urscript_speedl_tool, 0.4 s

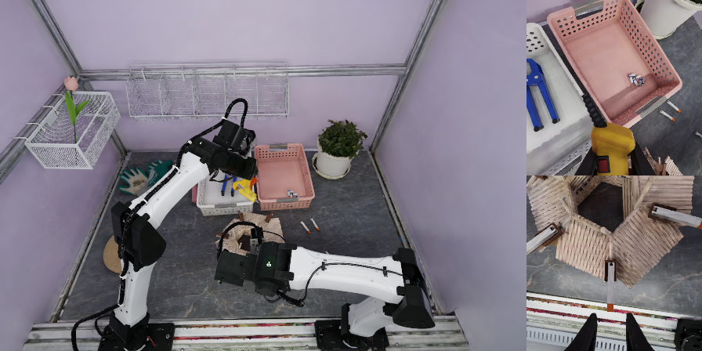R -14 709 246, -9 94 34, 99 5 13, 28. L -41 657 571, 43 79 43, 86 -21 -46, 29. Camera 874, 0 77 64, 100 0 0

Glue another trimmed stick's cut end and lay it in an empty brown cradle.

speedl(in_tool([0.037, -0.007, -0.014, 0.08, -0.08, -0.57]), a=5) # right
rq_move(179) # right
speedl(in_tool([0.008, -0.036, -0.004, 0.04, 0.01, -0.05]), a=5) # left
rq_move(255) # left
